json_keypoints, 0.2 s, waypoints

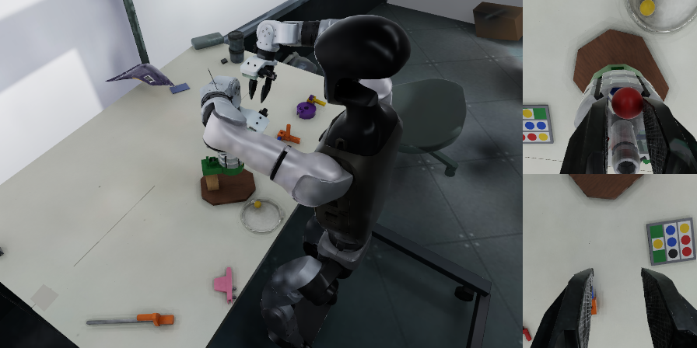R 319 -151 212, -1 42 -91, 100 2 0, 27. L 271 9 178, -14 -1 -99, -18 98 2, 19. Camera -109 506 825, 34 -54 -77, -84 -53 0
{"right": {"points": [320.7, -201.9, 321.2, 295.3, -152.0, 212.4, 342.6, -150.8, 212.2]}, "left": {"points": [288.2, 9.9, 296.8, 267.6, 27.8, 178.3, 274.6, -10.6, 177.7]}}

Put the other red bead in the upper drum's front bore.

{"right": {"points": [320.5, -202.4, 320.6, 295.5, -152.1, 212.0, 342.2, -150.9, 211.9]}, "left": {"points": [291.8, 9.8, 298.2, 271.5, 21.1, 179.6, 276.8, -6.6, 179.4]}}
